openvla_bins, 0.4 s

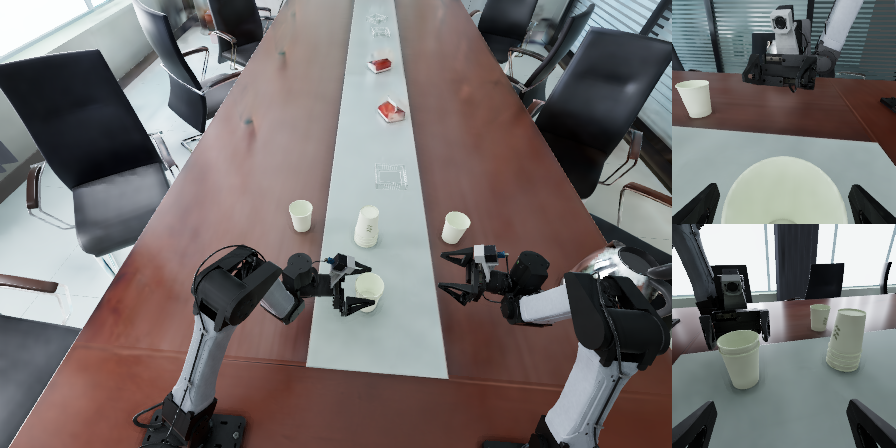R 275 117 815, -96 -21 18, 27 -70 66, 93. L 82 156 818, 100 1 4, 2 74 -67, 94. Camera 810, 2 -66 -75

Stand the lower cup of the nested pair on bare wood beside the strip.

104 151 120 125 119 120 254 128 128 128 128 128 128 255
